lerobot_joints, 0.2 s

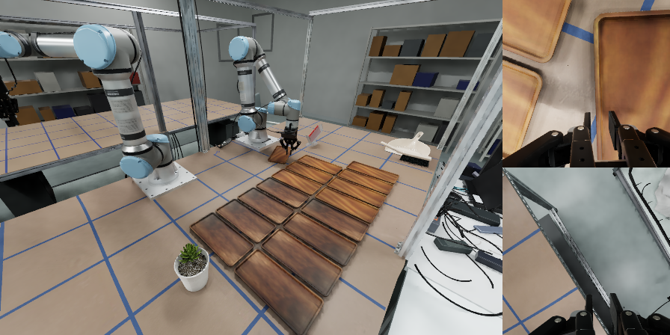R joints -49 -89 88 -89 -89 -19, -286 -799 349, 0 -1 -100, -86 50 -1, 22. L joints -74 -83 -150 -36 88 84, 317 317 32, 0 -1 -100, -92 -40 0, 22. Camera 958 -691 592, -61 62 -50, 72 70 0
{"right_j1.pos": -49.1, "right_j2.pos": -88.8, "right_j3.pos": 88.5, "right_j4.pos": -89.2, "right_j5.pos": -88.6, "right_j6.pos": -18.6, "right_grip.pos": 25, "left_j1.pos": -73.7, "left_j2.pos": -82.6, "left_j3.pos": -149.5, "left_j4.pos": -36.5, "left_j5.pos": 87.7, "left_j6.pos": 84.1, "left_grip.pos": 25}

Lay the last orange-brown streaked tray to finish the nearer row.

{"right_j1.pos": -49.1, "right_j2.pos": -88.8, "right_j3.pos": 88.5, "right_j4.pos": -89.2, "right_j5.pos": -88.6, "right_j6.pos": -18.6, "right_grip.pos": 25, "left_j1.pos": -73.7, "left_j2.pos": -84.4, "left_j3.pos": -150.2, "left_j4.pos": -33.9, "left_j5.pos": 87.6, "left_j6.pos": 84.2, "left_grip.pos": 25}
